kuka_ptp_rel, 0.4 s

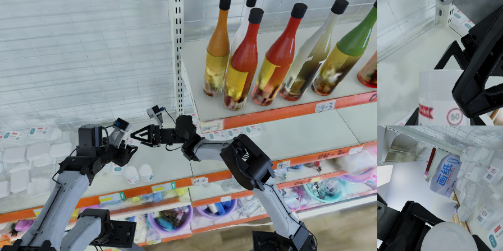R joints 49 139 89 56 -50 73, 298 232 167, -16 99 6, 34 11 -93, 72. L joints 2 52 34 -28 24 17, 270 250 150, 64 -39 -67, -46 -89 7, 47. Camera -112 27 885, 55 2 -83, 7 -100 2

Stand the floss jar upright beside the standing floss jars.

R: PTP_REL {A1 -0.05, A2 0.36, A3 0.32, A4 -0.03, A5 0.12, A6 0.10}
R: GRIP(4.6)
L: PTP_REL {A1 0.07, A2 -0.03, A3 0.00, A4 -0.15, A5 -0.05, A6 0.10}
L: GRIP(2.8)
